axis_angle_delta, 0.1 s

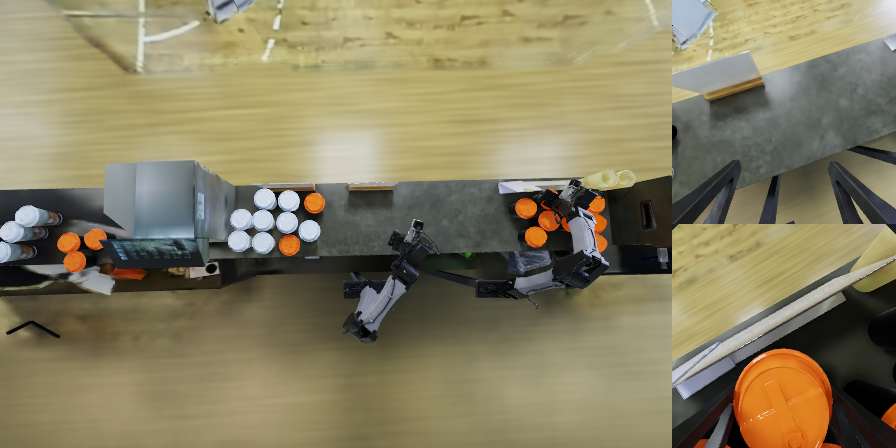R 412 -525 84, 42 -22 -88, -47 -88 0, 91. L 244 165 235, 57 -19 -80, -32 -95 0, 91. Camera 197 450 1398, 8 0 -100, 0 -100 0

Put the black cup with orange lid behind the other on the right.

right position: -0.7 0.3 1.5; rotation: -0.09 0.11 -0.99 0.4; gripper: 9.2
left position: 0.0 0.0 0.0; rotation: -0.08 0.54 -0.84 0.1; gripper: 9.2
